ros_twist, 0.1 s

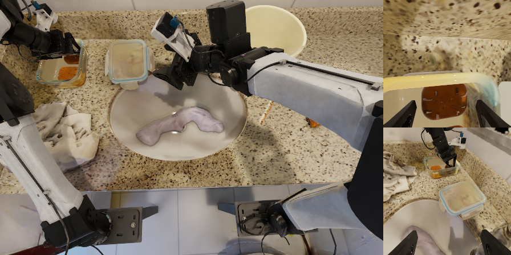R 382 49 176, 36 83 -43, 93 -36 9, 79. L 538 383 41, 39 -19 -90, -1 -98 21, 78. Camera 54 3 564, 35 -4 -94, -5 -100 2

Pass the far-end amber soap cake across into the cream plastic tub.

right_twist: {linear: {x: 0.000, y: 0.000, z: 0.000}, angular: {x: 0.00, y: 0.00, z: 0.00}}
right_gripper: {position: 0.080}
left_twist: {linear: {x: 0.003, y: -0.009, z: -0.015}, angular: {x: 0.00, y: 0.00, z: 0.00}}
left_gripper: {position: 0.078}
